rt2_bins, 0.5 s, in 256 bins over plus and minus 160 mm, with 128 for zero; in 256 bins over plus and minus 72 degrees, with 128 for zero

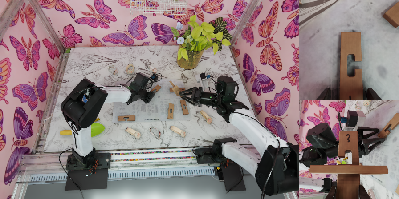R 246 -141 177, 39 87 -31, 16 -39 -91, 27. L 353 2 20, 45 -44 -78, -71 -71 0, 45. Camera -130 30 825, 48 -3 -88, -4 -100 1

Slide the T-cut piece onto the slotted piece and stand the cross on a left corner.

0 128 128 128 128 128 128 214 128 128 130 128 128 129 213
